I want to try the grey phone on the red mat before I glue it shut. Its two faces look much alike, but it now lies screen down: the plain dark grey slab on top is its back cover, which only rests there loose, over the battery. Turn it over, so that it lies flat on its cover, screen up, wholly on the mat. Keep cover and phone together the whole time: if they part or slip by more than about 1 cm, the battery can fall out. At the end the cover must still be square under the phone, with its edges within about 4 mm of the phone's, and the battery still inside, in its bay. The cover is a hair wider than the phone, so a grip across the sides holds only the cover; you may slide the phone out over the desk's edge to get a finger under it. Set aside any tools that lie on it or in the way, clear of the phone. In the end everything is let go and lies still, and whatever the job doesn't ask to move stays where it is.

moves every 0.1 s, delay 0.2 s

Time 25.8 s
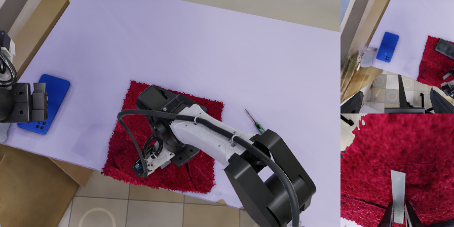C569 R503736314501600498440502580015 L429665320501589546600499500092

R490455515503502502500
R492455514503502502500
R503467524504504503500 L505507500497500500460
R514478534504506503500 L510513501494499501460
R524486538503507502500 L514519501491498501480
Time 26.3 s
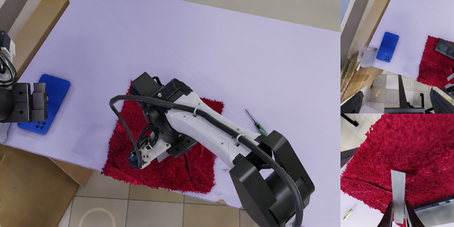C569 R501723317502600496441504580015 L430665320501589546600499500071

R526490538502506501500 L517529499487496503500
R526495537501504500500 L519535496485495506500
R526496538501503500500 L520537495484494508500
R526496539502503501500 L518535493485493510500
R527495538502503501500 L516534493486493512500
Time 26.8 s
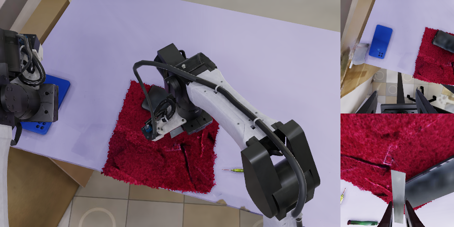C569 R512722331500600497452503587015 L440674320499594534600503497051

R527495538502503500500 L515532491488493514500
R527495538501503500500 L514530491490494516500
R527496538501503500500 L513528490492495518500
R528496538502504500500 L512526490493495519500
R528496538502504500500 L510523490496496519500
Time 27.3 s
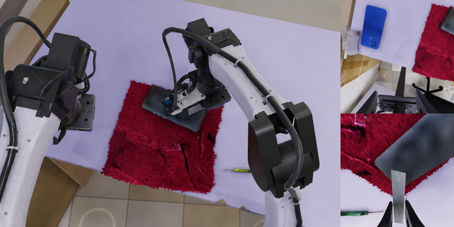C569 R524723346500600497459503591015 L450686316483597519598518496051

R528496538502504500500 L509521491498497520500
R528497538502504500500 L508519491500498520500
R526507533502504500500 L510520491502500522500
R523517529502504500500 L512520490504502525500
R514525518 L513518490507504526500
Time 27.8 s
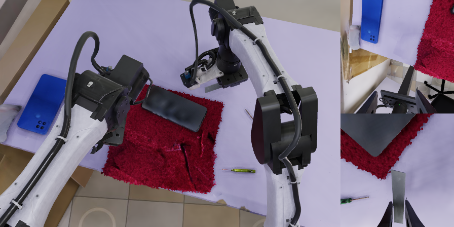C569 R535725360499600497468502595015 L459695312463592516592538491051

R507529512502502500500 L513516491510506526500
R503522504 L512512492513507524500
R504519498 L512510494515509523500
R504511498 L513508495517510521500
R504505499 L514507495517512519500
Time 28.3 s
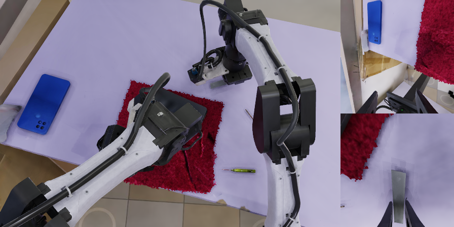C569 R538736364499600499470500595015 L468703306442576529575564484051

R503502499 L515505495518513518500
R503502500 L515505495518514516500
R503501500 L516505496519516515500
R503501500 L517504495518517513500
R503501500499500499525 L519504495518519512500
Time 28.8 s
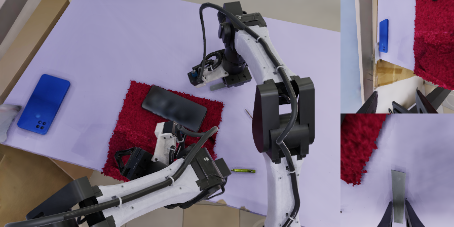C569 R538737364499600499470501595015 L475708301436556553557581484051

R503501500499500499525 L520504494518519511500
R503501501499500499514 L520505492517520510500
R503500502 L521506492517521509500
R503500502 L521506490516522508500
R503500502 L521507490515523508500
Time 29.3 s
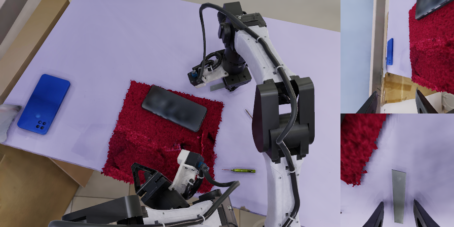C569 R538737364499600498470501595040 L483711296447535577541590486051

R503500502 L521509488514523508500
R503500502 L521511488513523508500
R503500502 L519514487512524508500
R503500502 L518515486511524508500
R503500502 L516519486510524509500
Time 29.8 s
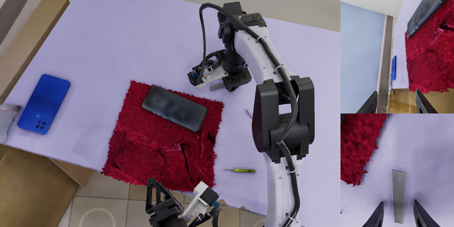C569 R538737364499600498470501595040 L491717290469517594526596491051

R503500502 L514523486509523510500
R502500502 L505526493507517510500
R502500502 L499526499505512509500
L496523503504507507500
L496519503503506507500
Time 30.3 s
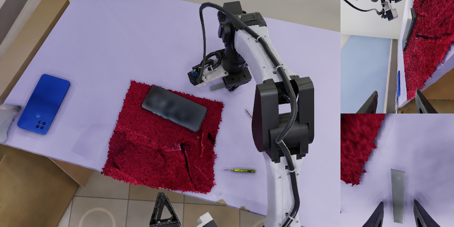C569 R538737364499600498470502595040 L494725286490505599509599496051

L497512502502504504500
L496508504501502502500
L495507506501500501500
L493508506501499502500
L492508507
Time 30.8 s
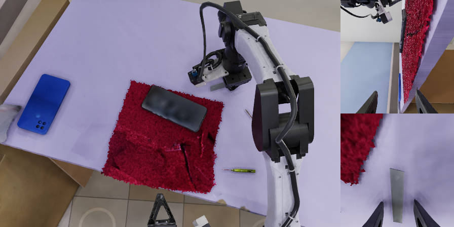C569 R538737365499600498471502596040 L493731286495502600502600498051

L493507507500498501500
L493507507500498501500
L493506506500498503500
L495505504500499503500
L496504503
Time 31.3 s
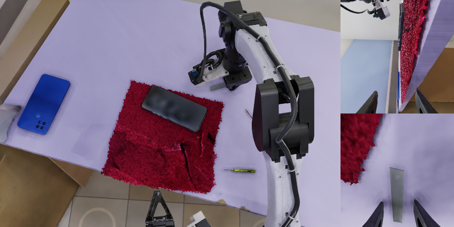C569 R538737365499600498470502596040 L490733289491502600502600499051

L497503502
L497502502
L497502502
L497502502
L497502502
L497502502
L498502501
L498501501
